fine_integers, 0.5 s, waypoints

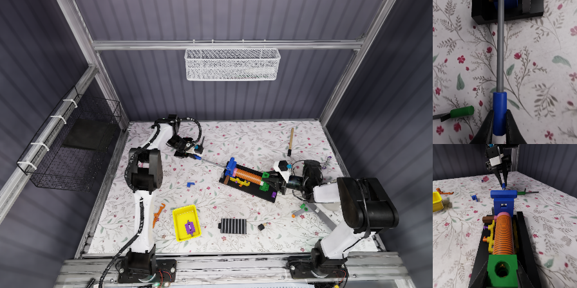R 326 -161 92, 40 88 -25, 91 -42 0, 28. L 467 154 58, -2 -57 -82, -88 40 -25, 15. Camera -123 62 872, 63 -1 -78, -2 -100 0
32649,-16085,9206,-17442,-11133,-13437,2799,46698,15361,5831,13917,-23460,7101,1485

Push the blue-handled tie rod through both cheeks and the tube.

32647,-16089,9207,-17445,-11133,-13439,0,46372,14484,5633,14003,-23523,7082,0
